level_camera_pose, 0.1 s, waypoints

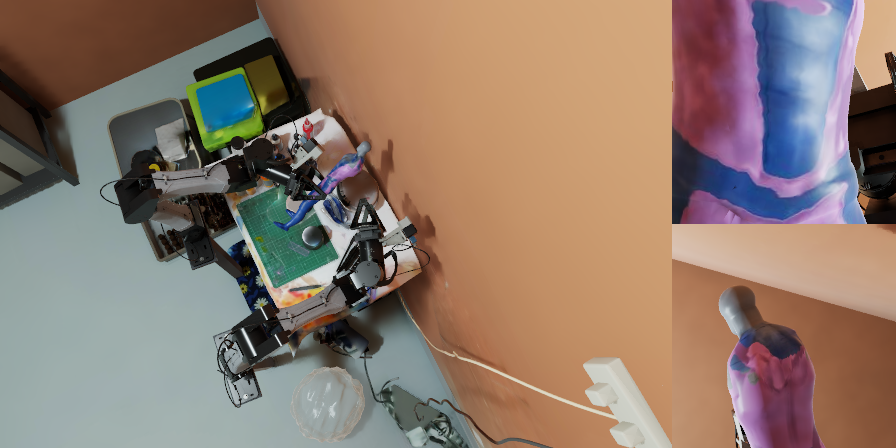R 77 1121 355, -9 -10 99, 24 96 12, 86. L -26 1154 404, 91 5 -40, -21 -80 -56, 74. Camera 1450, 0 96 27, 100 0 0
R519780339491490599524596512086 L493788351591505460479420444074

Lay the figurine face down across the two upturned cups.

R514779339486490599523597513086 L493785352591498459480411460033
